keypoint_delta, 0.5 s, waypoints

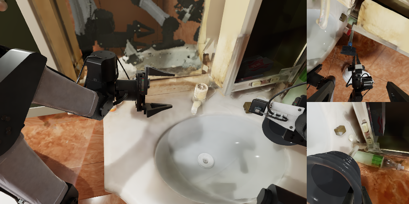R 348 363 293, 34 53 78, 20 -85 49, 11. L 41 370 372, 99 11 9, 5 -85 52, 85. Camera 543, 0 74 67, 100 0 0

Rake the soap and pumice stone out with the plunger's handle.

R499497499497492508492509498 L500500500500496503500503498
